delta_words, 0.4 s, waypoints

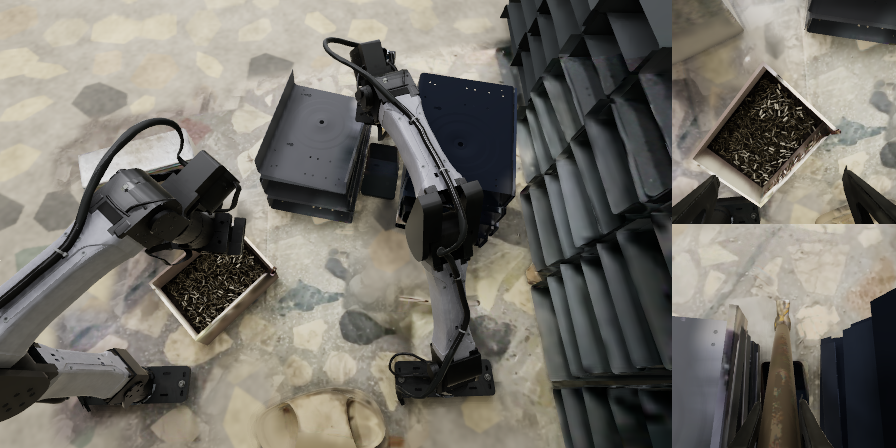R 114 706 587, 20 82 54, 98 -11 -19, 25. L -215 651 258, 1 97 24, 100 1 -7, 90. Camera 875, 1 91 40, 100 -1 0

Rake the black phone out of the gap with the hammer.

R right 2 down 5 near 7 ccw 1 close 25 L right 0 tipaway 0 open 1
